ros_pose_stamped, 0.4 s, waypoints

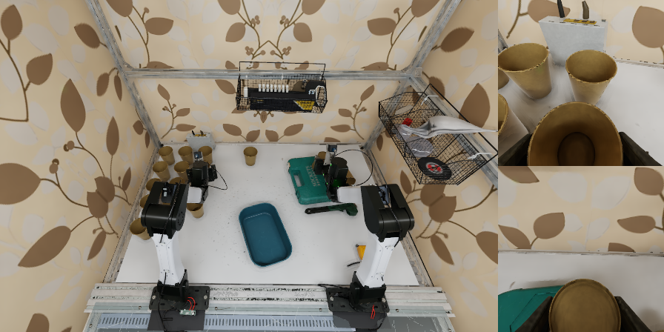R 550 -268 123, 97 0 -25, 0 -100 0, 56. L 525 293 68, 88 17 -44, 20 -98 2, 83. Camera -118 63 883, 63 1 -78, 1 -100 0
right_pose: {position: {x: 0.5498, y: -0.2684, z: 0.1230}, orientation: {x: 0.789, y: -0.001, z: 0.614, w: 0.002}}
right_gripper: {position: 0.0564}
left_pose: {position: {x: 0.5247, y: 0.2929, z: 0.0683}, orientation: {x: -0.843, y: -0.091, z: -0.528, w: 0.042}}
left_gripper: {position: 0.0827}

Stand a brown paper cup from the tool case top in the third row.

right_pose: {position: {x: 0.5524, y: -0.2665, z: 0.1209}, orientation: {x: 0.784, y: 0.001, z: 0.621, w: -0.003}}
right_gripper: {position: 0.0492}
left_pose: {position: {x: 0.5181, y: 0.2920, z: 0.0509}, orientation: {x: -0.852, y: -0.094, z: -0.514, w: 0.040}}
left_gripper: {position: 0.0835}
